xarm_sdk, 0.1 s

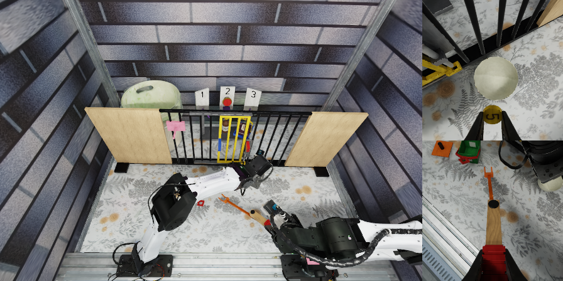R 87 -133 189, 50 39 -77, 66 -75 5, 23. L 330 -119 103, 55 -31 -78, -50 -86 -1, 20. Camera -128 70 886, 64 -1 -77, 0 -100 1
right.set_servo_cartesian([87.0, -132.8, 189.2, 176.6, -39.5, 43.5])
right.set_gripper_position(206)
left.set_servo_cartesian([329.8, -118.5, 103.0, -179.0, -38.8, -30.8])
left.set_gripper_position(183)

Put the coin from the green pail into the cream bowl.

right.set_servo_cartesian([87.0, -132.8, 189.2, 176.7, -39.5, 43.6])
right.set_gripper_position(0)
left.set_servo_cartesian([332.7, -120.3, 103.9, -179.1, -39.7, -31.0])
left.set_gripper_position(0)
